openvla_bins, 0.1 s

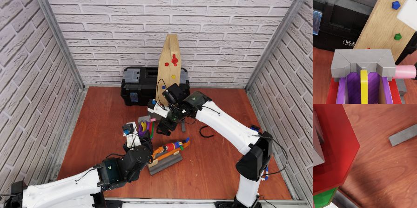R 29 91 793, -44 42 79, 42 -69 60, 88. L -56 123 716, 15 -57 80, 94 -18 -30, 42. Camera 887, 1 -63 -78

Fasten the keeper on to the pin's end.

133 129 132 124 138 138 245 128 128 128 128 132 122 0
